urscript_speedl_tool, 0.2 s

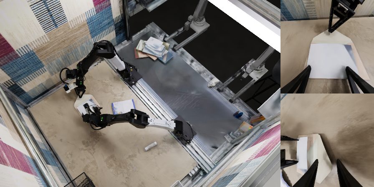R -471 1459 717, -17 80 -58, -55 41 73, 46. L -387 1471 590, -54 50 67, 79 2 61, 85. Camera 1491, 0 89 45, 100 0 0

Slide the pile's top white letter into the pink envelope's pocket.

speedl(in_tool([-0.012, -0.065, 0.006, -0.01, 0.00, 0.01]), a=5) # right
rq_move(131) # right
speedl(in_tool([0.000, 0.002, 0.000, 0.00, 0.00, 0.00]), a=5) # left
rq_move(21) # left
